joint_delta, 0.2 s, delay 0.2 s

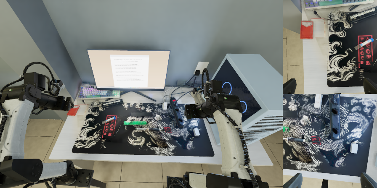R joints -3 81 93 -80 -5 -10, 296 -314 277, 37 7 -93, 14 -99 -2, 80. L joints 16 79 92 -79 7 13, 287 373 284, 43 -1 -90, 2 -100 2, 94. Camera -59 -62 837, 64 4 -77, 7 -100 1

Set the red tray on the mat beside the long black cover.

R628651475588535479482 L565627435652524589500
